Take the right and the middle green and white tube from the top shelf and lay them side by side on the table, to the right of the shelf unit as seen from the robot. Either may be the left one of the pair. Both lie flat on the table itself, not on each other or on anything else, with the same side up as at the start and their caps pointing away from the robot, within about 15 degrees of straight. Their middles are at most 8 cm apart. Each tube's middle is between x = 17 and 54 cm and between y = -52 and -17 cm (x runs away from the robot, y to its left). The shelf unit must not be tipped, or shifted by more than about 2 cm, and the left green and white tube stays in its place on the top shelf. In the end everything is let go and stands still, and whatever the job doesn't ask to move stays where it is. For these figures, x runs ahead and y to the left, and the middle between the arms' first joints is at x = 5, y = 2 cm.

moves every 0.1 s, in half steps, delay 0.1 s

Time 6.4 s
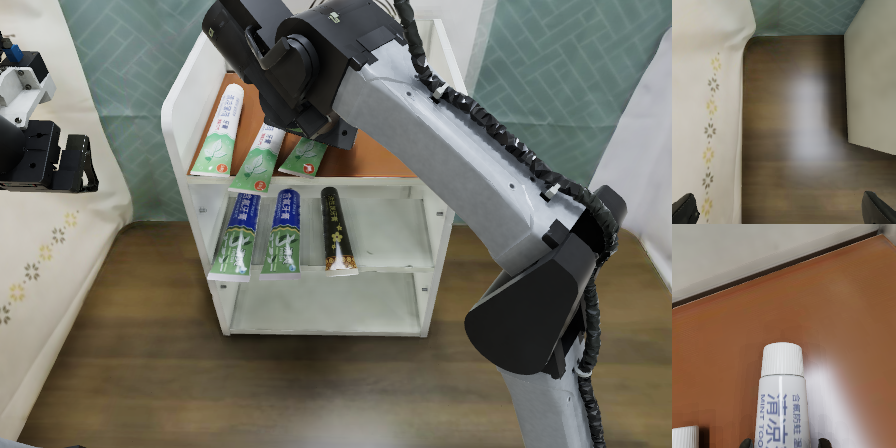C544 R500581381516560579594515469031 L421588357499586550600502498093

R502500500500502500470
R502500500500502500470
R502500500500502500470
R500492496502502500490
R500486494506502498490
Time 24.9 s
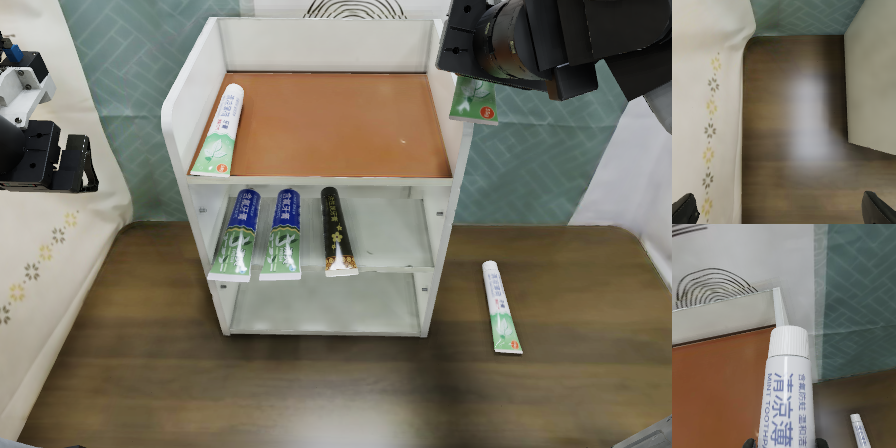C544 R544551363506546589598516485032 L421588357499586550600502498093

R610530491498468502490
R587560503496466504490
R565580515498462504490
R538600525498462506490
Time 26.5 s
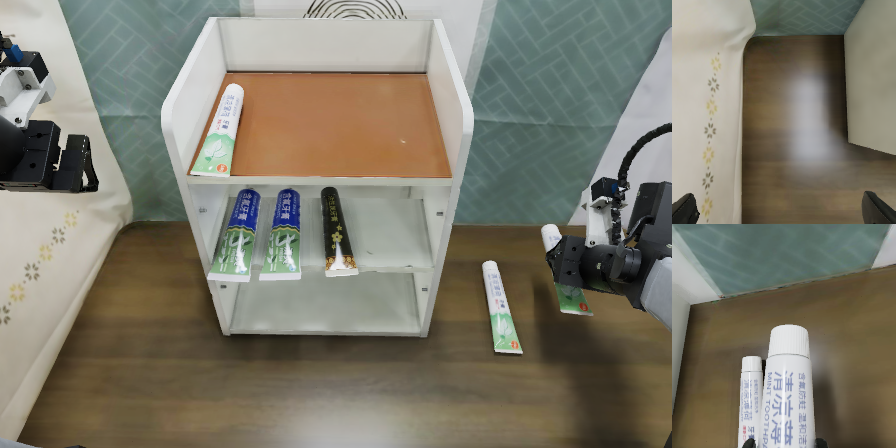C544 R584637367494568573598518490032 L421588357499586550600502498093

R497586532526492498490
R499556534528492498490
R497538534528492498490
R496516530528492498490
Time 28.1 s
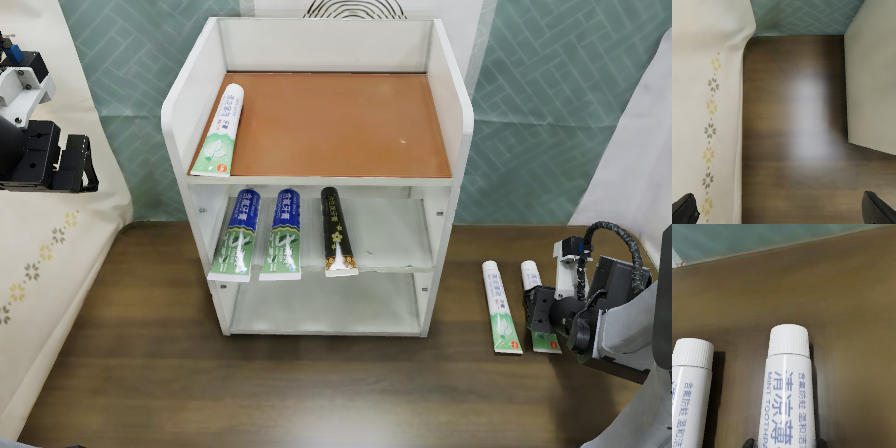C544 R584661371493560580598517495032 L421588357499586550600502498093

R496500498
hold
hold
R504500500
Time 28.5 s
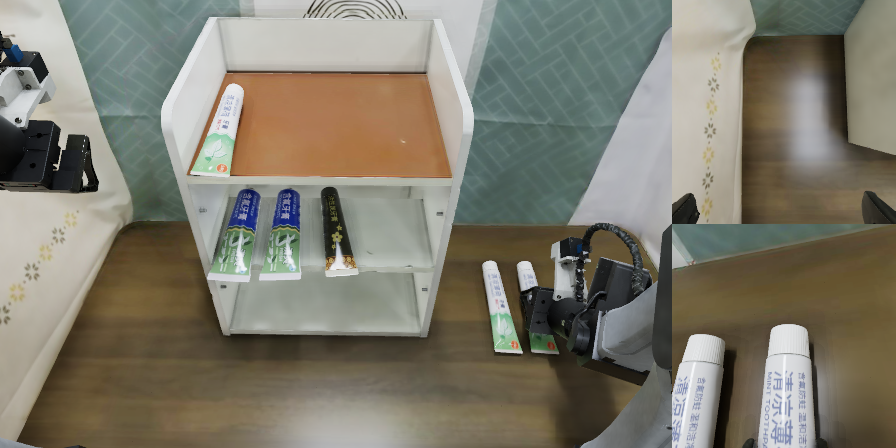C544 R583661371491559580598519497032 L421588357499586550600502498093

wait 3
R502500500500500498519
R502500500500500498519
R502500500500502498517
hold
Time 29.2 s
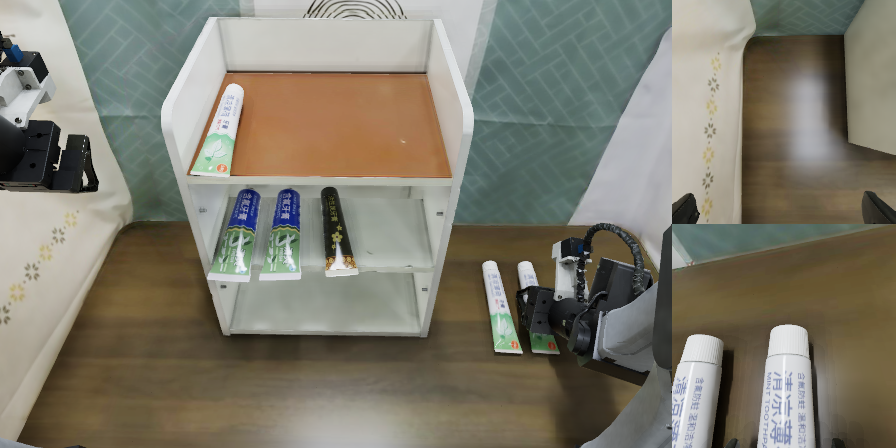C544 R584661371492559580598519497049 L421588357499586550600502498093

hold
hold
R500482496
R499462492498500498500
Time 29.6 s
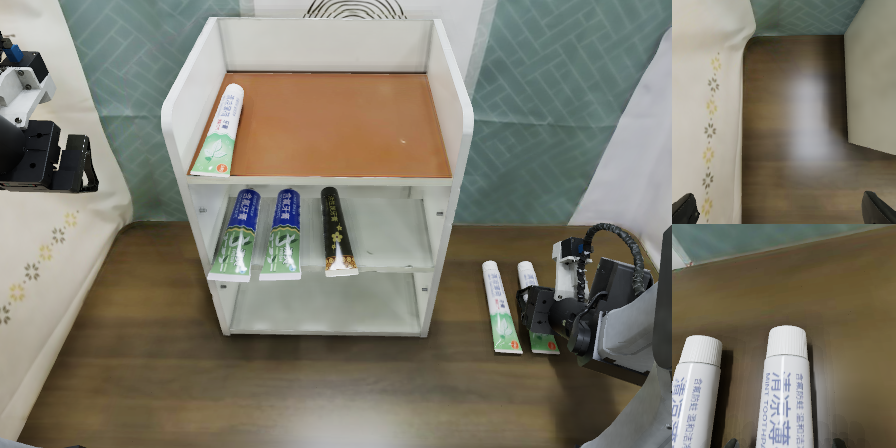C544 R584661371492559580598518496049 L421588357499586550600502498093

R498426474493498492500
R499402460489498489500
R499394442482498481500
R500406426474500478500
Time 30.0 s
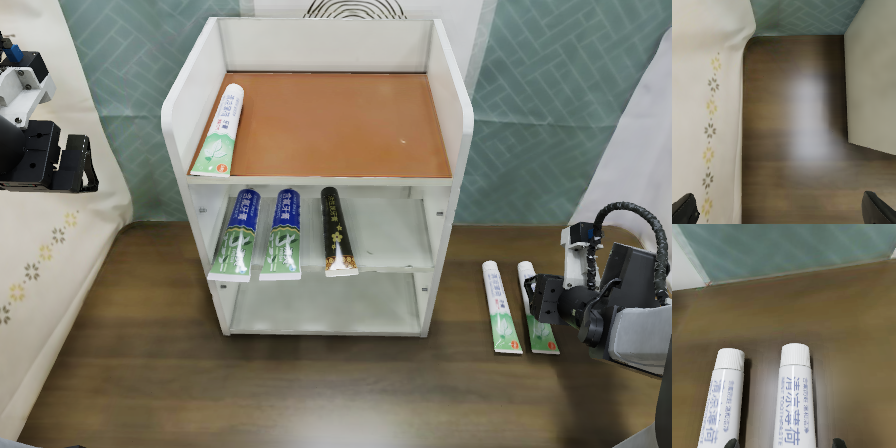C544 R584647369495557582599513497049 L421588357499586550600502498093

R498446420468500480500
R496474422465500485500
R496504444469500492500
R497512462476500496500
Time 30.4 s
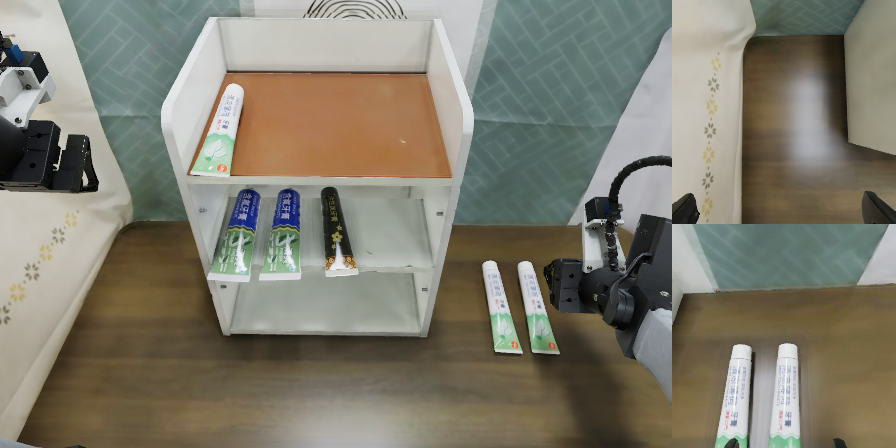C544 R584634360502562578600502496049 L421588357499586550600502498093

R498508480486500499500
R499496490492498499500
R500488498
R502484500
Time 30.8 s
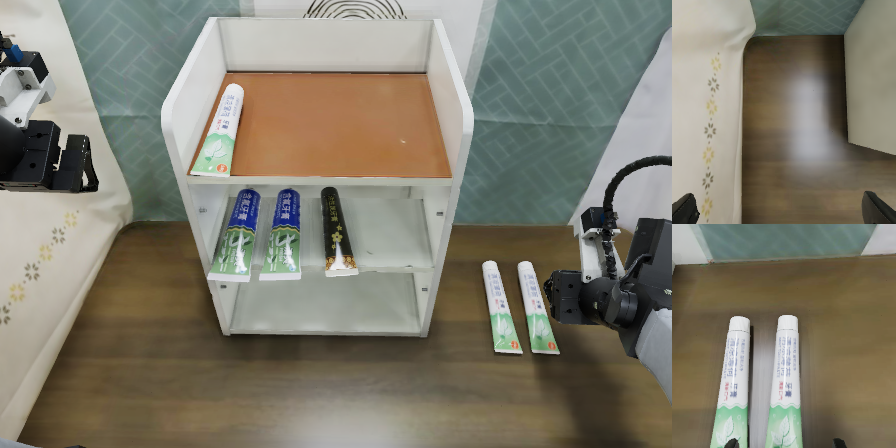C544 R584637357502569573600502496049 L421588357499586550600502498093

R502486502
R502492500
hold
hold
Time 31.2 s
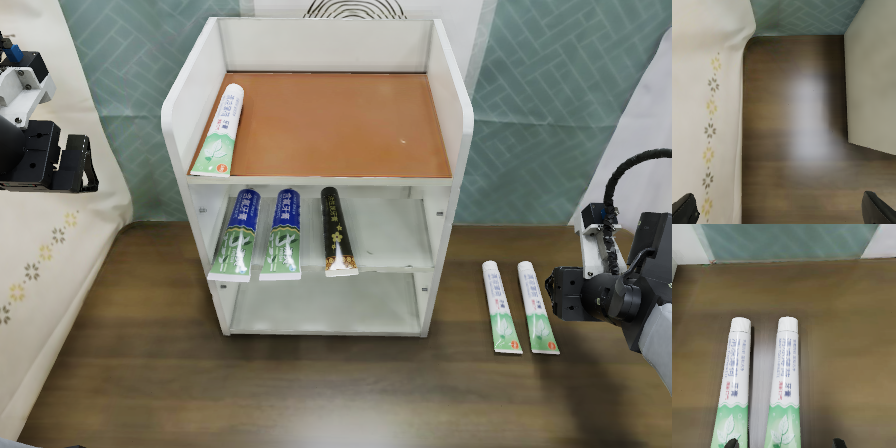C544 R584635357502569572600501497049 L421588357499586550600502498093

R500496502
R500496502
R500496502
R500496502
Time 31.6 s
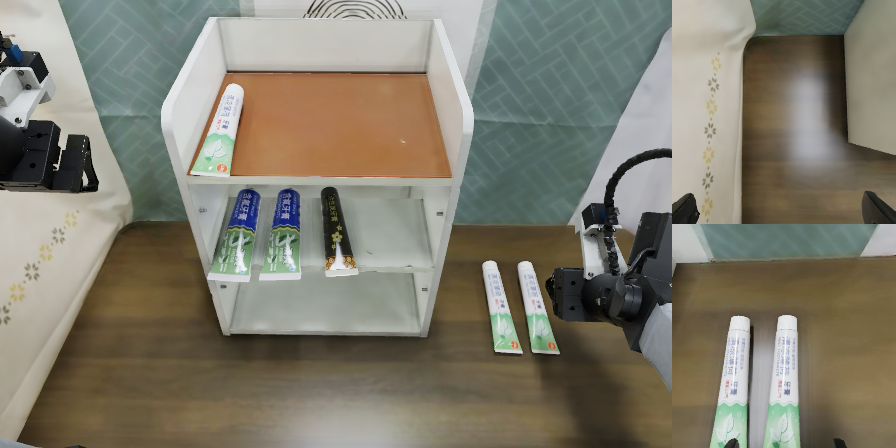C544 R584635357502569572600501497049 L421588357499586550600502498093

R500496502
hold
hold
hold
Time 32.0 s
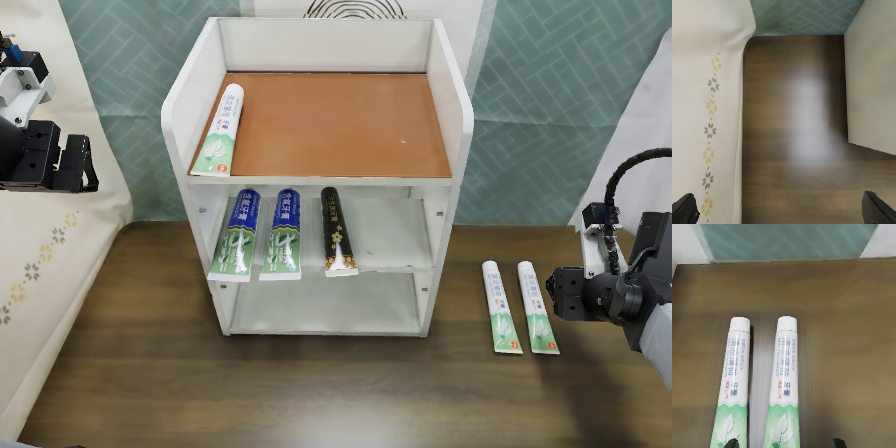C544 R584635357502569572600501497049 L421588357499586550600502498093

hold
hold
hold
hold
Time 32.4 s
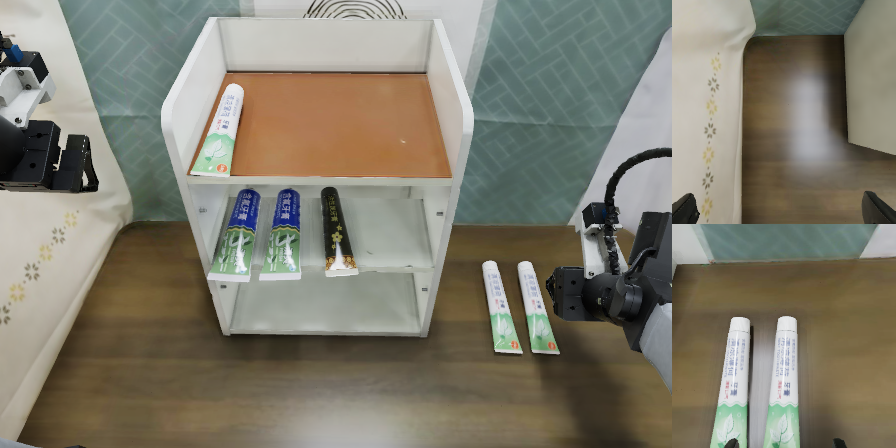C544 R584635357502569572600501497049 L421588357499586550600502498093

hold
hold
hold
hold
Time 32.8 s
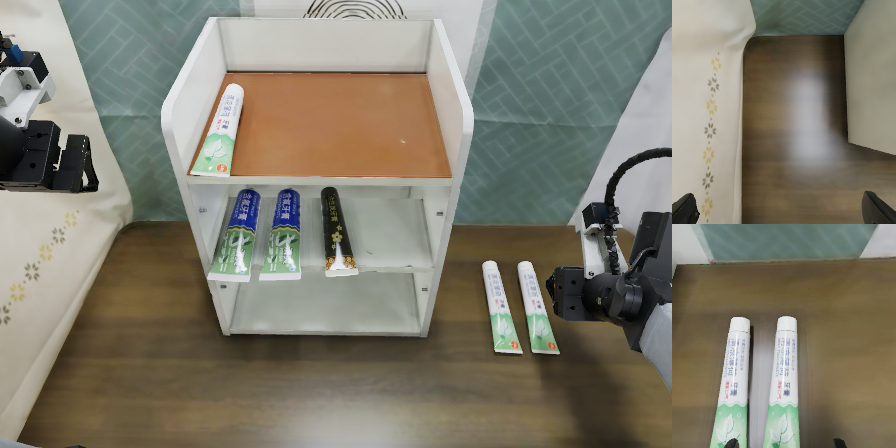C544 R584635357502569572600501497049 L421588357499586550600502498093

done
